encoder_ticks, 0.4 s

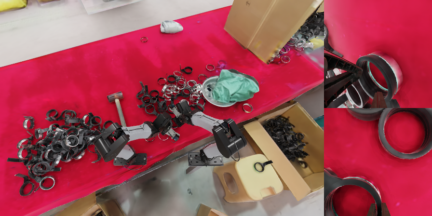R joints 31 82 38 -21 -2 -9, 254 -71 34, 33 24 -91, 64 -77 3, 8. L joints -51 78 28 1 -1 89, 212 -22 48, 43 -50 -75, -49 57 -66, 0. Camera -173 36 978, 48 0 -88, -1 -100 0
2398,2979,2476,1804,2021,1948,8,1472,2938,2368,2065,2039,3066,0

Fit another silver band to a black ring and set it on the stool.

2398,2980,2460,1824,2021,1948,0,1469,2965,2334,2118,2037,3063,0
